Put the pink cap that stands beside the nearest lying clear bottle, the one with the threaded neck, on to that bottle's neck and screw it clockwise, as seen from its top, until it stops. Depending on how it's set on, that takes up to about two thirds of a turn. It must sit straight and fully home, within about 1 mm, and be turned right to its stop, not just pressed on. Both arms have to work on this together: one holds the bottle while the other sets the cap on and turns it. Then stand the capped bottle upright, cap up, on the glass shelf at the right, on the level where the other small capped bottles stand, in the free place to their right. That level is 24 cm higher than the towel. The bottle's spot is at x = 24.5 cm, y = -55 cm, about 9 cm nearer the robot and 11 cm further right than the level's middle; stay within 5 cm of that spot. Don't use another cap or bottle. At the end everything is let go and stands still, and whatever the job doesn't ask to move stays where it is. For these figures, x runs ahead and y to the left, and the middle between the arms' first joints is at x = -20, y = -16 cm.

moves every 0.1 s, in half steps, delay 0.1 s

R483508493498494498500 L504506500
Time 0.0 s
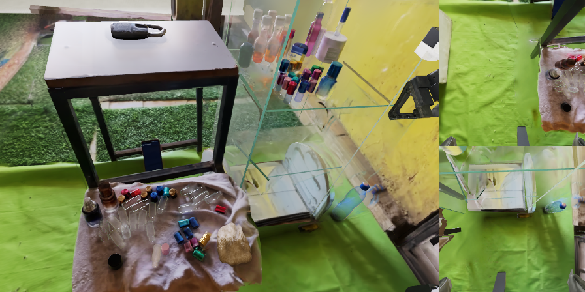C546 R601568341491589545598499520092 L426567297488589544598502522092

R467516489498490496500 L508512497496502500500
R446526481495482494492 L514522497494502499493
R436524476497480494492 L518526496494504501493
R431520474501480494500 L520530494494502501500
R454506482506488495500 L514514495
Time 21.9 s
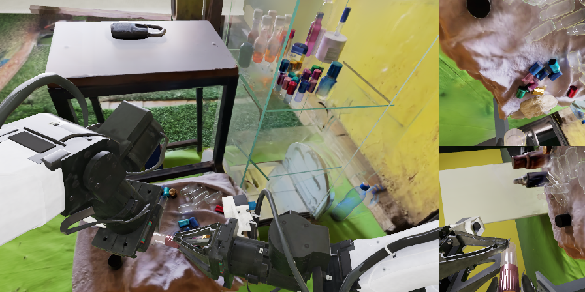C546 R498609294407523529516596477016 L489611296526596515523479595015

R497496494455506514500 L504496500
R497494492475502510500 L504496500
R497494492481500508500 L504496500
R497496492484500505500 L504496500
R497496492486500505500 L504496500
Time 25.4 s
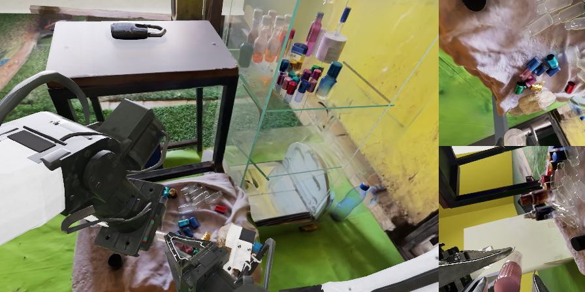C546 R495608293433517573504598481033 L490610296528595515523478595015

R526502522547550462500
R526502520545546462500
R528504518541544462500
R527506514536538459500
R525510512530534457500
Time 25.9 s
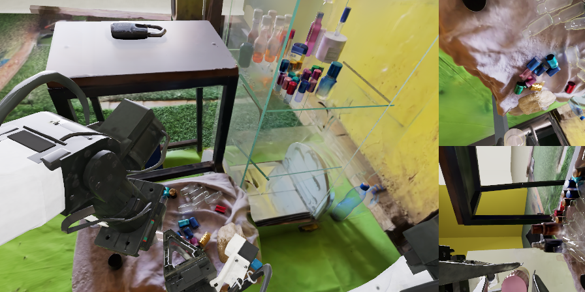C546 R495607295455504589506600499033 L490610296528595515523478595015

R523510510525526460500
R521510508521520462500
R518512504517514464495
R514512503513510465495
R510512503509508469495
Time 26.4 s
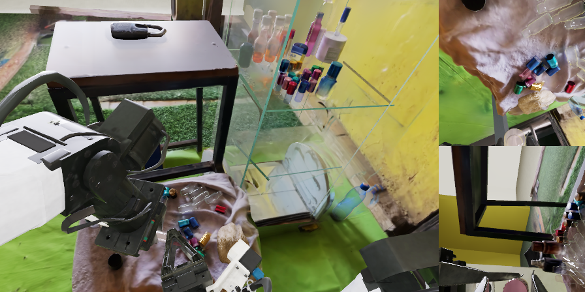C546 R497607296463500593512599505030 L490610296528595515523478595015

R510508503508506475500
R508506503508506477500
R508506501506504479500
R506506501505502484500
R502504500503500488500
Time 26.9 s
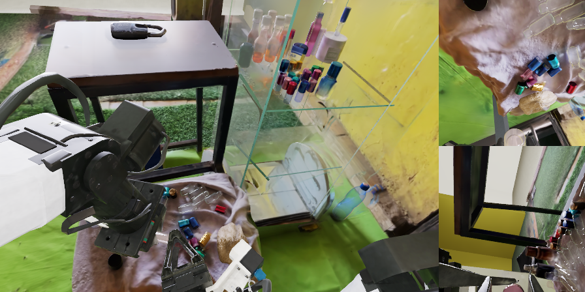C546 R498608297466500594521597507027 L490610296528595514523479595015

R502502500503500494495
R500500500502500496495
R500504500502500496490
R500504500500500500490
R500500500500498502491
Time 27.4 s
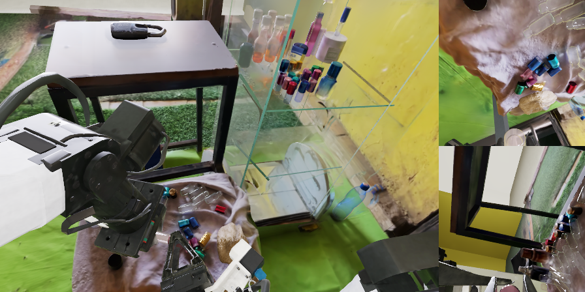C546 R498608297467500594525596509017 L490610296528595514523479595015

R500500500500498502492
R500500500500498502495
R500500500500500502495
R500500500492500503505
R500500500486502505500
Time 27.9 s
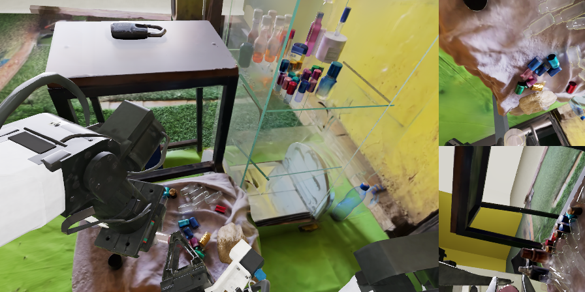C546 R498609297467500594526596509016 L490611296527595514523479595015

R502494500479504516500 L500496504
R502494502476506522500 L500494504
R502494502480504528500 L502494504
R500494502487502529500 L500494504
R500496504492502521500 L498494504
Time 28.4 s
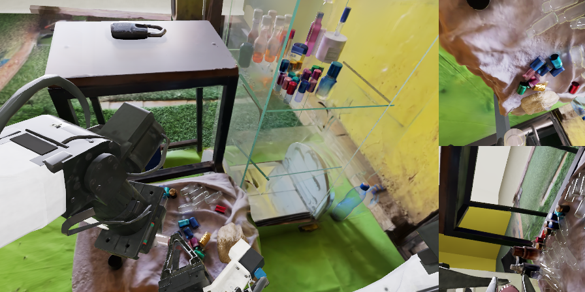C546 R499609296469509594529596500017 L490611295528595513524480595015

R500496504495500512500 L501494506
R500494504495500510500 L500494504
R500496504497500508500 L500494504
R500494502497500508500 L501494506
R500494502 L501494506
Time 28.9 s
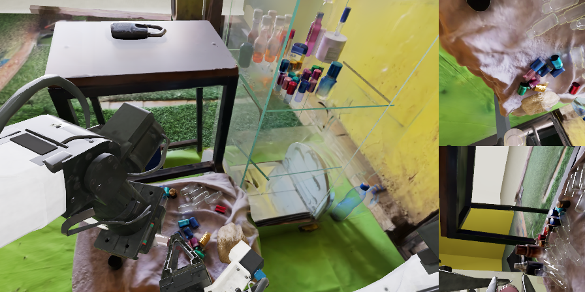C546 R498609296468510594523597498017 L490611295528595513524480595015

R500494502 L501494506
R500494500 L501494506
R500496500 L500496504
L500498504
hold
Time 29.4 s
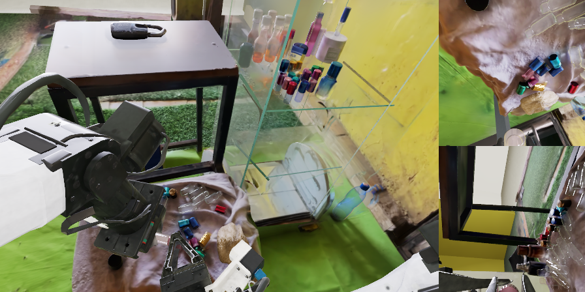C546 R498609296468509594522598497017 L490610296528595514524479595015

hold
L500500502500500500522
L500500502500500500522
L500502500500500500516
R504498502 L497510492
R506496501 L495510492
R506496501 L497510492
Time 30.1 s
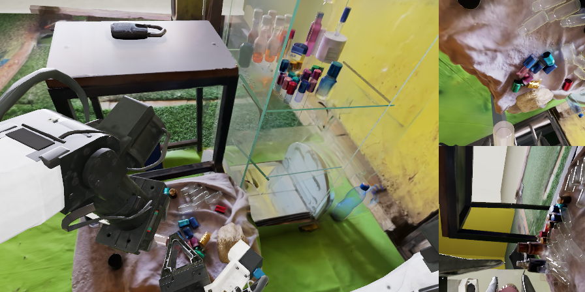C546 R498609296467510594521598496017 L491609297529595516524477594035

R518494500502502496500 L491502491
R530492495501502494500 L485494487
R554482499501500488500 L474474482496500502506
R570474500501498488500 L466454481500502500506
R560474501499498492500 L475446492506504497500
R555474511499496488500 L479442494508506495506
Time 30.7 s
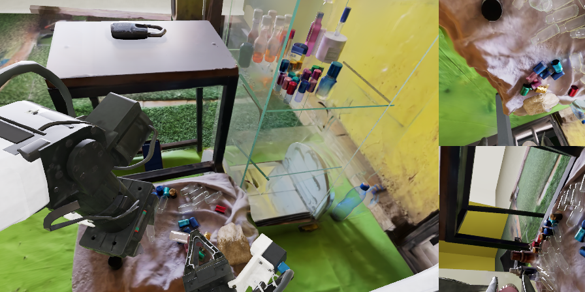C546 R508606297467513594530595497017 L486606294526596513522481596041

R556478521498492480500 L479446490504506498505
R563478529499490472500 L475446488502506498500
R562476537499490468500 L481448492504506496500
R560478541499490464500 L487454493506506495500
R558480543499488462500 L491458491503508494500
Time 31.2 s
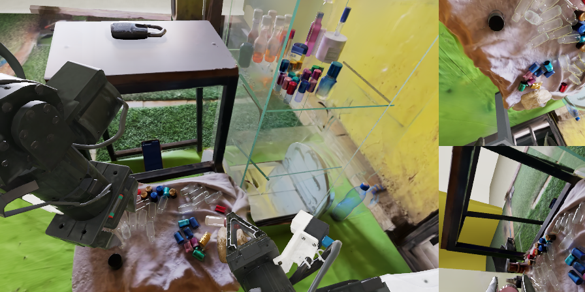C546 R522598302466517592539592497017 L479597293525596515521480596045

R537490529499488468500 L495468490503506494500
R537492529501486466500 L499474494503506494505
R543494532501486462500 L501478492502506496505
R556486539500486460500 L501478494502506496500
R537488527499488468500 L504482496502506496500
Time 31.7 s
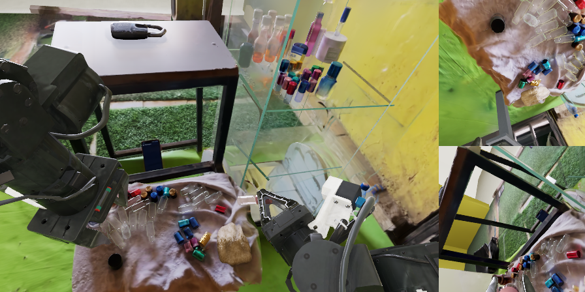C546 R536591311466524591556583499017 L477593292525596515522479595050

R534490525499486466500 L506486495502504496500
R541492530497484464500 L506488495502504496500
R550478538497484464500 L506490495502504496500
R530480525499484472500 L505490493500504496500
R524478524499482472500 L505490493500504496500
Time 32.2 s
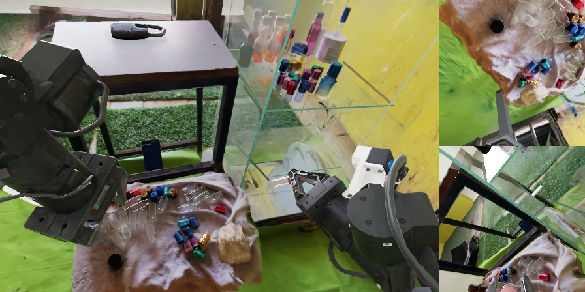C546 R548588318468531589569573499017 L477592292526595515522479595050

R531470529497482470500 L506490497
R542456538497482468500 L504494498
R520454526500480478500 L502496498
R518458526500478476500
R529464530498478472500
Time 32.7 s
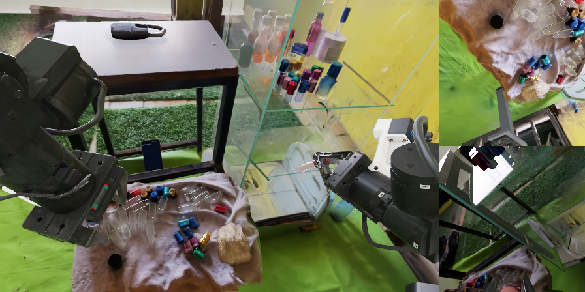C546 R560584326471539587581558501017 L477591292528595515524478595050

R542454538499478470500
R520456524500476478500
R516458525500474478500
R525460530500474474500
R538452541499476472500
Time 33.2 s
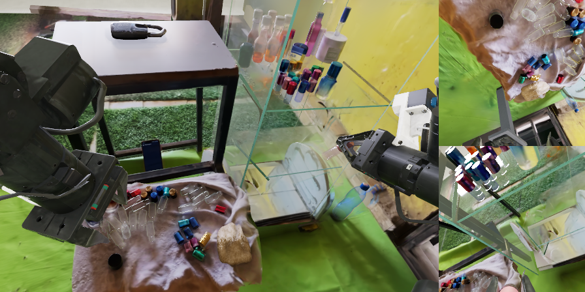C546 R571579332474545585589546503017 L477591292528595515524478595050

R519462528500476476500
R515464533500474476500
R524464540498474474500
R537456551499476472500
R533460559499474472500
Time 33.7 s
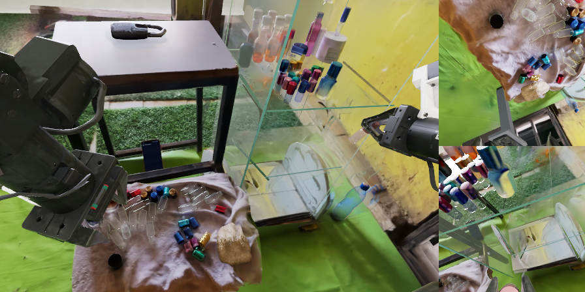C546 R584573341479552583595529505017 L477591292528595515524478595050

R528462564501472472500
R519470561502474476500
R516476567500476478500
R517480577500480480500
R513484573501484484500
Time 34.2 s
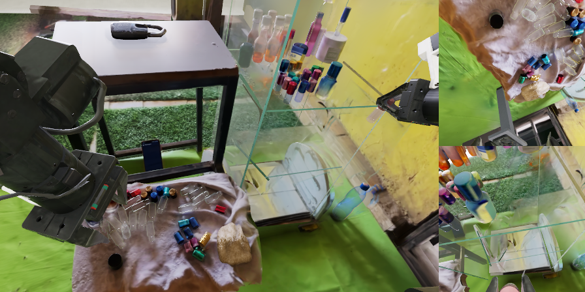C546 R592568354481556580598514514017 L477591292528595515524478595050

R509492576501486486500
R506490586503486488500
R504490586503488490500
R504498584501490490500
R501498580503492492500
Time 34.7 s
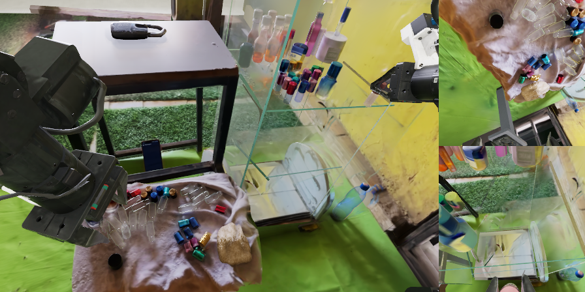C546 R594570366481560578598507518017 L477591292528595515524478595050

R503494576505492493500
R503496558504494496500
R504500550502496496500
R502500546504496498500
R502504546504496498500
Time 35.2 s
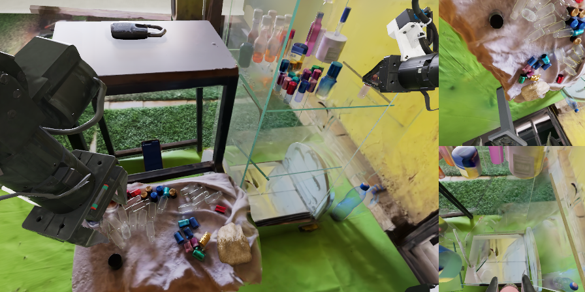C546 R595571376482560578598502521017 L477591292528595515524478595050

R502508540
R501508532
R502508528
R502512524
R502522520
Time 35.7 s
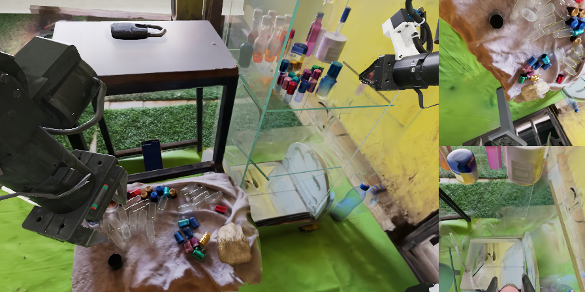C546 R595572379482558579598501522017 L477591292528595515524478595050

R500530518
R499534514494498501500
R501530514494498501500
R501526514494498501500
R499524514494498501500
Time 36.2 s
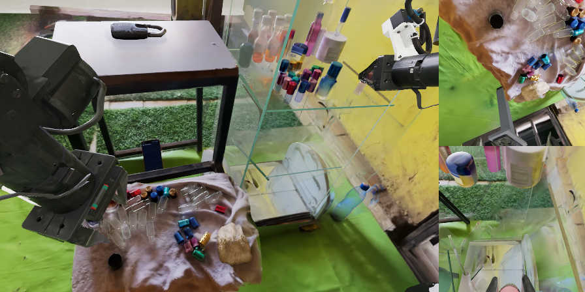C546 R595572380482557580598500522017 L477591292528595515524478595050

R499524514494498501500
R501524514494498501500
R501520512
R499508508
R498506504
R498506504
